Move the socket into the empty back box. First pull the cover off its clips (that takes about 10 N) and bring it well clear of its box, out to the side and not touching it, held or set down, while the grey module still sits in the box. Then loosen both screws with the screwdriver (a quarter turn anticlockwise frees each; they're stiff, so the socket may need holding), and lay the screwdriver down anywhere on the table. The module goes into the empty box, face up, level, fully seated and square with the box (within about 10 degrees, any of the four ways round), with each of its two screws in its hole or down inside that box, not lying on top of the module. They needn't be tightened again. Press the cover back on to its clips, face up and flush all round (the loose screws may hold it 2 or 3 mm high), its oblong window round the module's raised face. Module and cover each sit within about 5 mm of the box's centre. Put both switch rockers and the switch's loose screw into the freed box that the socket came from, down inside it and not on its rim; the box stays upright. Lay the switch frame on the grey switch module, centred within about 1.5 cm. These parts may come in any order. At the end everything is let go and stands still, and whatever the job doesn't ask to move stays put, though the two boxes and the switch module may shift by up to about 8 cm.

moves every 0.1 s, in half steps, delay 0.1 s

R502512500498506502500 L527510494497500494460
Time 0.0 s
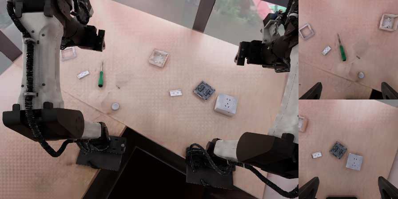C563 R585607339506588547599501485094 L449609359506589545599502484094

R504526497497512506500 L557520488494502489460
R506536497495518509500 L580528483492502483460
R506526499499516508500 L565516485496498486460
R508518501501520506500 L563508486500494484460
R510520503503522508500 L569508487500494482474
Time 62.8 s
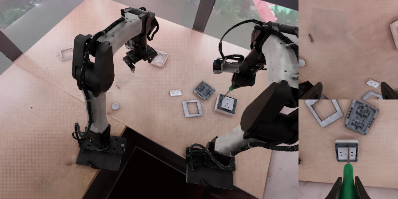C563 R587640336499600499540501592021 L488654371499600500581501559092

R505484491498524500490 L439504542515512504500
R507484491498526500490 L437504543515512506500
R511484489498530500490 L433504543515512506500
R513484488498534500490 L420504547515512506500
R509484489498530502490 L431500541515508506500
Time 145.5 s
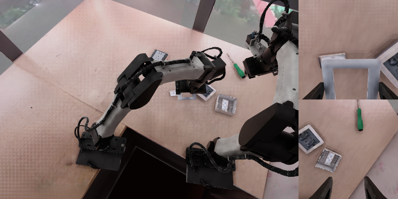C563 R598630344519593530596476513050 L544671350497597523600503503085

R455532512503538510500 L479460555502516488490
R439542514502538512500 L478458561504518485490
R457532510501532508500 L484460549504516485490
R461534509501536508500 L483458555504516487490
R457540512499540510500 L483458557506518487490
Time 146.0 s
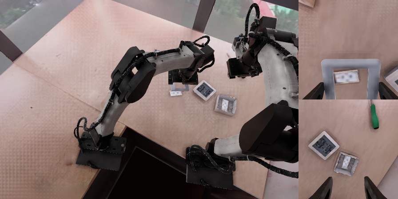C563 R587636346515595528599485498050 L537669360497598522600503498085

R443548514498540512500 L482456563506518485490
R439554514498546514500 L479454573506518485490
R440560516496550515500 L480450579508520483490
R450558515494546513500 L491448570510520483490
R448560515494548515500 L491452568510520485490
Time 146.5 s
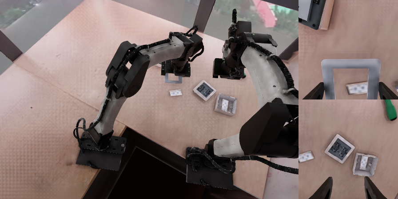C563 R573642348510596525598495479050 L530668371500598521600502492085

R444562516494552515500 L491456570508522487490
R455552512494544513500 L498460559508520487490
R449554513494548513500 L490468562507520489490
R445556513494554515500 L484484561503522494490
R435564511492558517500 L480488565503524494490
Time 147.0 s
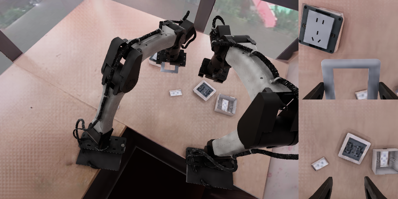C563 R563649351507597523590503457050 L527662382506597525599498483085

R435566511490562519500 L477488568501524496490
R441562508490564519500 L476488562501526496490
R445558509490566517500 L479488557501526496490
R448556507490566515500 L482492547502526498490
R452556504488566516500 L484494545502526498490
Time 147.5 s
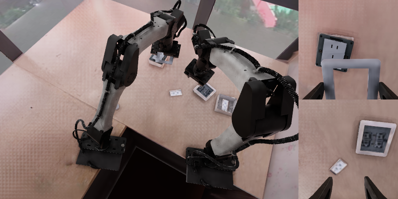C563 R550657354502598518570512430050 L521660395508596526597499474085

R456552504490564513500 L485496542502526498490
R458548504490564513500 L485498542502526498490
R462548503489564511500 L487502540502526498490
R466548503487564510500 L487504536502526498490
R472546502487564510500 L490508532501526496490
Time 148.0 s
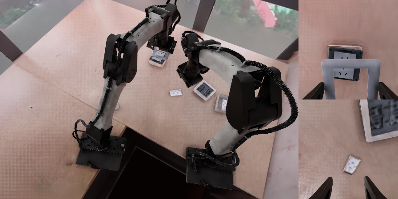C563 R542663355498599515540515410050 L517661402508596525593501463085

R476542501489558508500 L494508527501524496490
R482534500491548505500 L497504523503520496490
R486532500492534501500 L503504520503514494490
R490536497492522499500 L504506518503510494490
R489538495492514497500 L504510518503508492490
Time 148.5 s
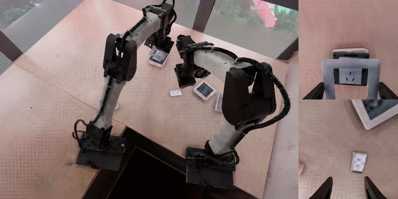C563 R539666356496599515516515403050 L515663404509597524590503456085

R491542493490510497500 L503514520503506492490
R493544491489508495500 L503514522505506491490
R496542488489506495500 L505514520505506491490
R500536486489506495500 L506514517503506494490
R502532484489506495500 L506512515503506494490
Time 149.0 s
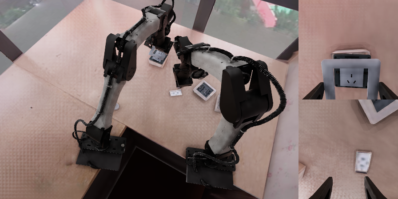C563 R537668358495599516513517402050 L515665405509597524589503455085

R504532483487504494500 L506510515503504494490
R504532481487504494500 L506506515503504492490
R504532481487504494500 L506504515505504491490
R504526485489504495500 L506504513503504494490
R505516489493502495500 L503504508
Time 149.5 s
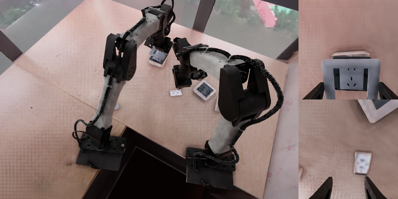C563 R536671357496599513512513402050 L515666406511596525589501454085

R505506493 L503500504
R505502495
R505502495
R505502495
R505502495
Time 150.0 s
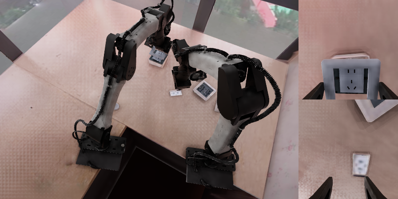C563 R536672356497599512512513401050 L516666407513596525588500453085

R505502495
R503502496
R503502496
R501500496
R501500496
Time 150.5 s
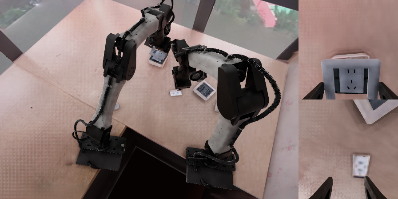C563 R537672356498599512512512401050 L516666407513596525588500453085

R501500496
hold
hold
hold
hold
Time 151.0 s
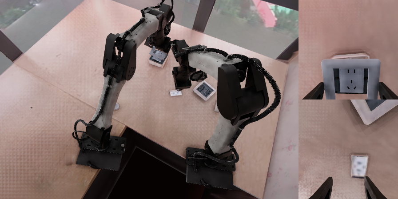C563 R537672356498599511512511401050 L516666407513596525588500453085

R493504491
R483508482496500501500
R487520480492500499500 L499504492
R492526487492502499500 L500504488
R501532490490502497500 L502502488
R501524494492502499500 L508486497
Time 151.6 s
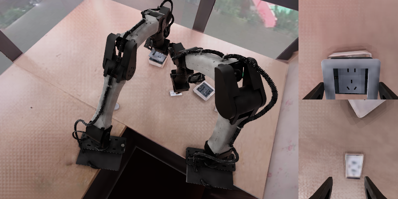C563 R536676353500600506513506401050 L514670404511597521588500453085

R501518496494502499500 L513480504507500495490
R500514498 L511480507507500495490
R499514496496502501500 L511484507506500497490
R501518496496502499500 L511488505
R501518496494502499500 L510492503
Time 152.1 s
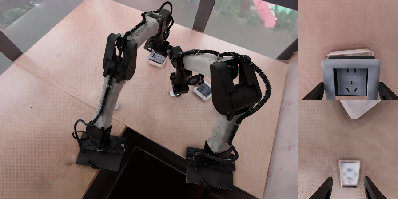C563 R536680351501600502513502401050 L514671404511597521588500453085

R501520496494502499500 L510498503504500497490
R500512498 L510498503
R498506500 L511494505
L511492505
L511492505
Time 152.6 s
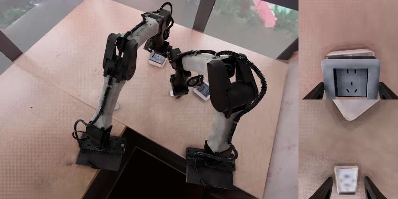C563 R536682351502600499513499401050 L514671404511597521588500453085

L510492503
L510492503
L508494503
L506494503
L504494501
L504494499
L504494499
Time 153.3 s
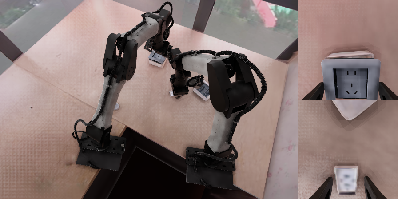C563 R536682351502600499512499401050 L515671405511597522588500453085

L504494499
L504494499
L502494500
L502494500
L502496500
L500496500
L500496500
L500496500
L500496500
L500496500
L500498500
L500502500498500502490
L500508498
L498514498
L498514498496500503490
L496520499
L496524497494500503490
L496530497493500505490
L496530497493500505490
L496528497493500505490
L496526497495500505490
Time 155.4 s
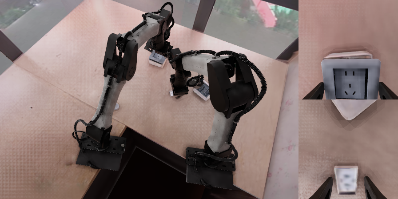C563 R536682351502600499512499401050 L515672404511597522588500453085

L496524499494500503490
L496524499494500503490
L496524497494500503490
L496522499494500503490
L496516499
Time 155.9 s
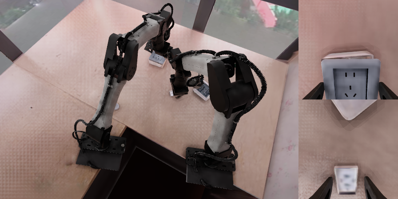C563 R536682351502600499512499401050 L515673404511597521588500453085

L496516497
L495516495
L495514495
L495514495
L495512495
L497512494
L497512496
L497510496
L498510498
hold
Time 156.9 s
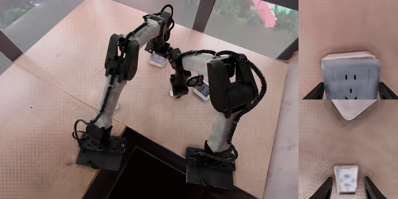C563 R536682351502600499512499401050 L515674405510597520588500453085

hold
R500500502500500502470
R498500502500500502470
R501500496498500500484
R501500494498500500489
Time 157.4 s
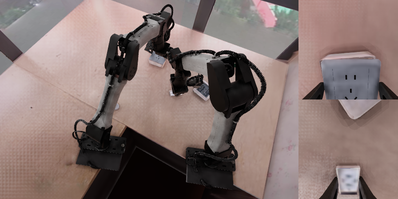C563 R536682352502600501512500401032 L515674405510597520588500453085

R501500494498500500489
R501500494498500500489
R501500494
R501500494
R501500494
R501500494
R501500494
R501500494
R501500494
R501500494
R501500494
R501500494
R501500496
R501500496
R503500496
R503500496 L500500498500500500514
R503500496 L500500498500500500509
R503500496 L500500498500500500507
R503500496 L500496500
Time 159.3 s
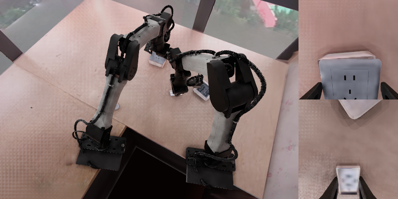C563 R536682352502600501512500401031 L515675404510598519588500453092

R501500496 L500496500
R501500496 L500496500
R501500496 L500486500
R501500496 L500476502504500499500
R501500496 L503470504506500497500
R501500496 L503464506508500497500
R501478496 L501442506508498497500
R501456496 L501420506508496497500
R503446496 L494412503506494497500
R502436502504498499490 L492406503507490495500
R516420514514492502490 L470414490507482493500
R531402524523488503490 L450418472505476493500
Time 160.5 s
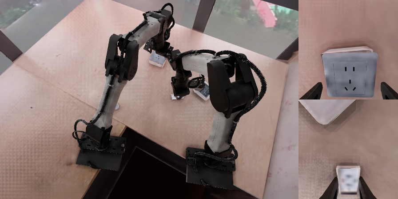C563 R538680345504599491512490401031 L514672402508598515589500454092

R527410533525488505490 L455414482509478493500
R546426524525486503490 L455402494519474489500
R558442514522482499490 L453404494522472487500
R577446506522480497490 L439418478520468487500
R564448512524482497490 L455418498522472487500
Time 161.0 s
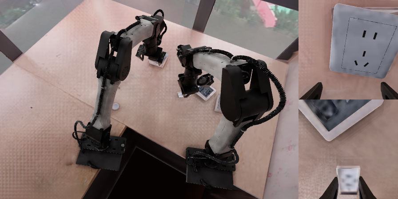C563 R547672343502600495518495402031 L500673389503600506594499467092

R566452513526478495490 L459422508526468486500
R572456513525474493490 L458428506526464486500
R582458511525474493490 L449436493523462489500
R589456514527472490490 L442434492523456489500
R589454514529468490490 L441436494525452489500
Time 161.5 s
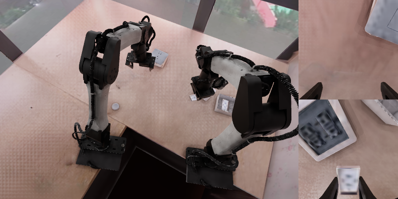C563 R561668338502600498527497404031 L488674380502600504599498486092

R575458518529470488490 L452436502525458489500
R579458520529466488490 L452438500525454489500
R584458521528462486490 L449444499523450489500
R589460520528460486490 L444448491521444491500
R589460520528458484490 L445448493521440491500
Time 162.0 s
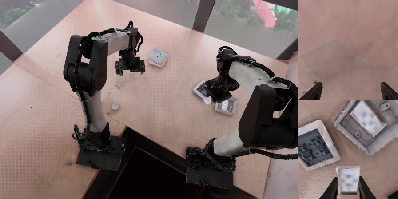C563 R575666333502600501541500409031 L476675371502600503599498514092

R582462523528458484490 L452450500521438491500
R578464526528456482490 L454452504523438493500
R570470529530456482490 L461454507523438493500
R565474534530458482490 L465456509523440493500
R554472541530466484490 L476454519524454495500
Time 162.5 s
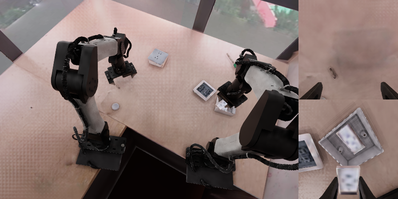C563 R586666327502600502559501419031 L466676364501600502588498548092

R547476550532472484490 L481456525524464497500
R541480553532478484490 L483458526524470497500
R541482551530482484490 L483460522524474497500
R541480553530486484490 L483458524524476497500
R542480555530488484490 L486458528526480499500
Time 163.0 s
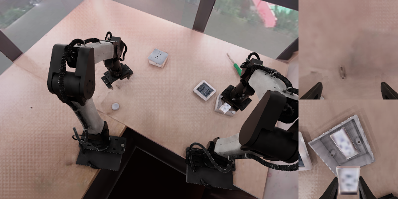C563 R589668325502600503568501426031 L462678361501600502579498562092

R541482553530488484490 L486458528526480499500
R537480554530490486490 L488456530524484499500
R535480554528494486490 L490456534524488499500
R532480556528496486490 L493456537524492499500
R531478554528496486490 L495456535524494499500
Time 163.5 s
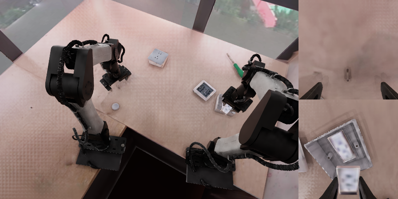C563 R591670325503600505570501429032 L461679361502600503575497566092

R529478553526498486490 L494456533524494499500
R529476553526498486490 L496454533524494499500
R531474554526498486490 L497452535524494499500
R529474555526498486490 L497452535524494499500
R529474555526498486490 L497450535524494501500
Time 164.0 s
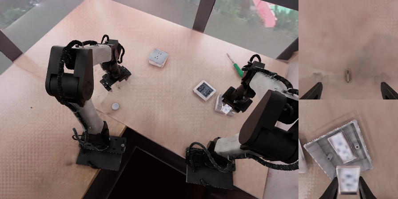C563 R591670326503600505571502430032 L461679361502600504574496567092

R529474551524498487490 L496456531520496501500
R526476543523500489490 L497468525514498500500
R521476536519500491490 L498480518508498501500
R516478528515500492490 L498488514
R509484521509500495490 L498490512
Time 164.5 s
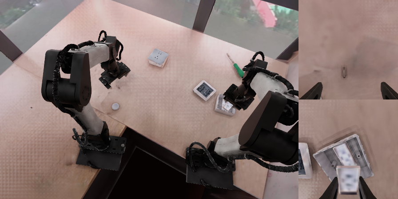C563 R594668330507599514571505430032 L461675363503599511573490568092

R504490514 L499492508
R501496506 L499496504
L498496502
hold
hold
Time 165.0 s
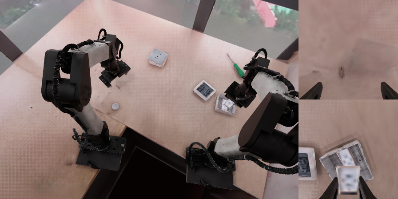C563 R595667332509598517571506430032 L461674365503599513573489568092

hold
hold
hold
hold
hold
R494510501496500503490 L497504494498514502460
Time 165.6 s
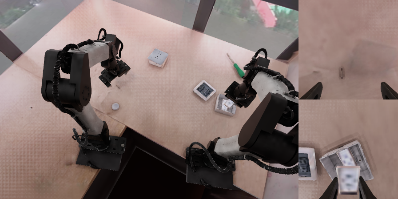C563 R595667332509598517571506430032 L461674365502599513573490568092

R489518506493498505490 L495508491497524504460
R489538506485498508490 L494520487492524503460
R492554501477500511490 L494530483488518504472
R493562495475502511490 L495538480486512502482
R495554493479502511490 L495542478484508502495
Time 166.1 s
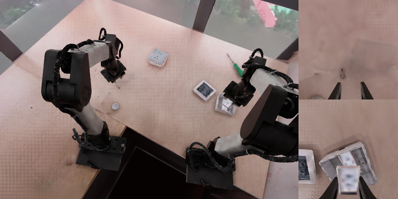C563 R594672333505599510572503431032 L461674365502599513578490562027

R495534495485502508490 L495544478484506502500
R496526499489500506490 L495546476482506502500
R496522497491500505490 L495548474480506503500
R495526493491500505490 L495550474480506503500
R493526491489500506490 L495548474480506503500
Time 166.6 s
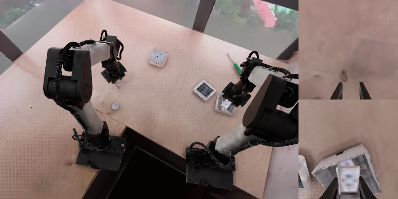C563 R594675334503600506572502430032 L460677364501600508578494562026

R495526491489500506490 L495546474482506502500
R495526491489500506490 L495544474482504502500
R495524493491500505490 L495540476484504502500
R495520491490500503490 L495536478486504502500
R495518493492500503490 L495532480488504502500
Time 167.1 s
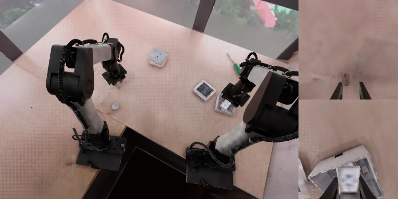C563 R594677334502600503572501430032 L460680363501600505578496562026

R495516493492500503490 L495532480488504502500
R495518493492500503490 L495532480488504502500
R493518493492500503490 L495530480488504502500
R493514493494500503490 L495526480488504502500
R495508495 L496518484492504499500
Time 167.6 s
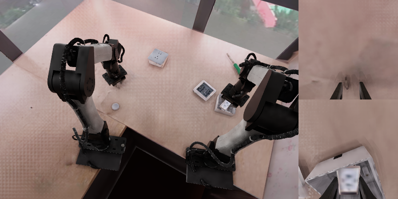C563 R594678334501600501572500431032 L460682362500600502579499561026

R497504496 L496510488
R497504496 L499506490
R497504496 L501502494
R497504496 L503502496
R497504496 L503502496
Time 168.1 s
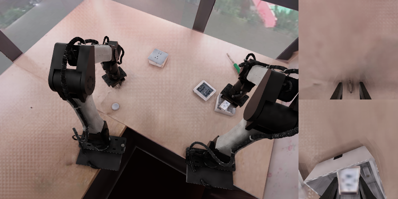C563 R594679334501600501572500430032 L459683361500600500580500560026

R497504496 L503502496
R497502494 L503502496
R499502496 L503502496
R499502496 L503502496
R499502496 L503502496
R497502496 L503502496
R497502496 L501502496
R497502496498500500514 L501502496498500500473
R497502496498500500505 L501502496498500500473
R497502496 L501502496498500500491
R499502496
R499502496
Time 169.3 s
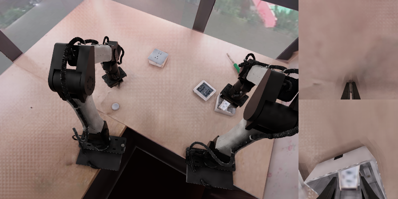C563 R594679334501600501572500430036 L459683361500600500580500560004

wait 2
R500480498
R500466498
R500454498
R500452500
R503446506
R503444508
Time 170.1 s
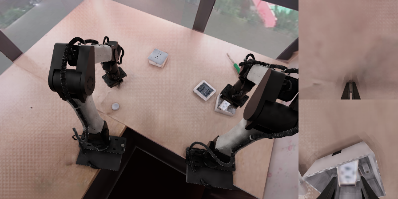C563 R593677332499600498572499430036 L459683361500600500580500560004

R505442507506500499500
R505442509508500497500
R503444506506500497500
R505444505506500497500
R505444505506500497500
